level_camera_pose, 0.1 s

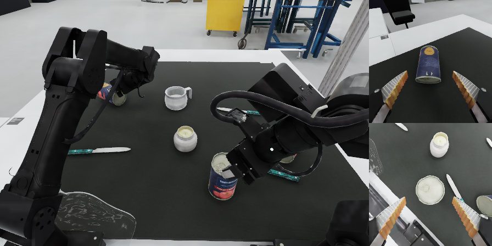R 118 344 274, -35 87 36, 73 1 68, 90. L -267 396 700, -73 49 47, 54 -1 84, 90. Camera 491, 0 65 76, 100 0 0
R529586318465587536573501568090 L433599425427549547554499584090

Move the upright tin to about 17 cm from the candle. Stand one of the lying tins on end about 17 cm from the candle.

R525598324462584539572501569090 L428611429430551550558499581090
